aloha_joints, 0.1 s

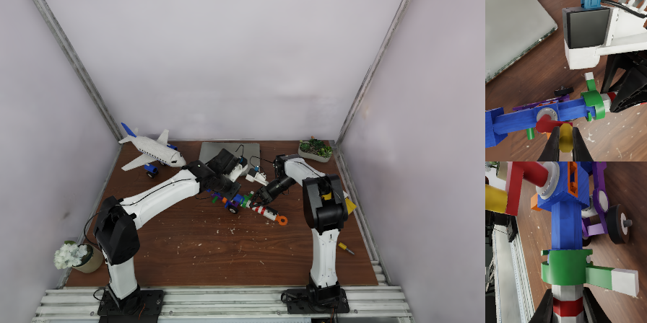R joints 11 121 87 -69 -53 -43, 321 -105 91, -28 75 -61, 62 -34 -71, 28. L joints -45 109 96 -47 -1 -3, 346 -27 162, 38 -33 -86, -66 -75 0, 14. Camera -120 -53 896, 63 -1 -78, -1 -100 1
[-0.779, 1.906, 1.669, -0.822, -0.025, -0.044, 0.15, 0.189, 2.104, 1.517, -1.197, -0.918, -0.746, 0.29]

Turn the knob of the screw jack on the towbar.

[-0.777, 1.961, 1.747, -0.851, -0.033, -0.051, 0.14, 0.189, 2.104, 1.517, -1.197, -0.918, -0.746, 0.15]
